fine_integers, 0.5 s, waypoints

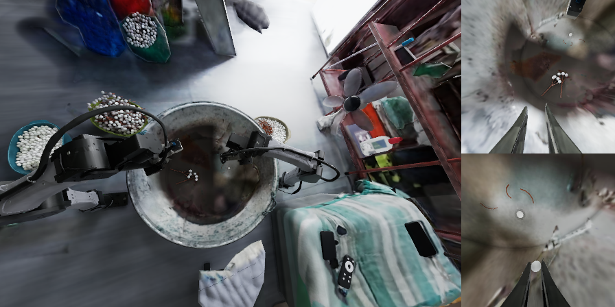R 148 -198 166, 1 -1 -100, 100 7 1, 13. L 139 135 308, 24 -39 -89, -93 -36 -9, 24. Camera 0 0 850, 24 -21 -95, -10 -98 19
14752,-19839,16569,21335,22831,-71,1256,13914,13472,30803,23676,-16528,6424,2433

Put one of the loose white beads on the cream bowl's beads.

18866,-22083,30768,24771,19137,7525,620,12632,9502,21210,20563,-22036,2846,2370
